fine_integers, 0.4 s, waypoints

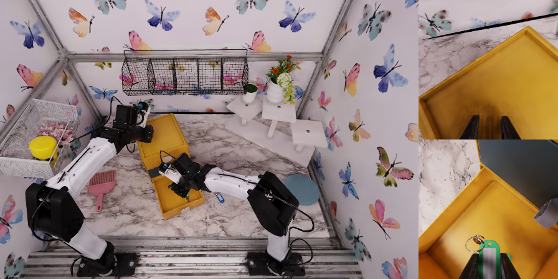R 271 74 97, 24 53 -81, 90 -43 -1, 21. L 451 187 237, 70 -17 -69, -24 -97 -1, 21. Camera -117 -62 893, 62 0 -78, 0 -100 0
27064,7419,9706,-22937,-14406,-7310,2056,45142,18748,23690,27839,-3499,11983,2052

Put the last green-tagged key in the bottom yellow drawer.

27076,10019,5506,-22968,-14613,-7147,1842,43726,19237,21092,28444,-3602,10725,1982
